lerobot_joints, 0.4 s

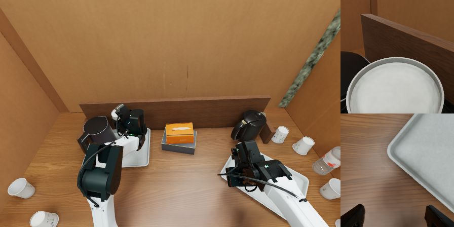R joints 8 62 50 -60 2 7, 220 -227 152, 32 0 -95, 1 -100 1, 54. L joints -10 117 71 32 -58 -15, 530 299 204, 66 74 -13, 75 -66 6, 60. Camera -43 31 820, 69 0 -73, -2 -100 -2
{"right_j1.pos": 8.3, "right_j2.pos": 61.6, "right_j3.pos": 49.6, "right_j4.pos": -59.8, "right_j5.pos": 2.4, "right_j6.pos": 6.6, "right_grip.pos": 62, "left_j1.pos": -10.2, "left_j2.pos": 117.2, "left_j3.pos": 71.4, "left_j4.pos": 31.6, "left_j5.pos": -57.6, "left_j6.pos": -15.3, "left_grip.pos": 68}

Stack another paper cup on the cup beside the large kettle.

{"right_j1.pos": 8.3, "right_j2.pos": 61.6, "right_j3.pos": 49.6, "right_j4.pos": -59.8, "right_j5.pos": 2.4, "right_j6.pos": 6.6, "right_grip.pos": 61, "left_j1.pos": -10.6, "left_j2.pos": 121.9, "left_j3.pos": 69.4, "left_j4.pos": 37.4, "left_j5.pos": -60.2, "left_j6.pos": -14.9, "left_grip.pos": 56}
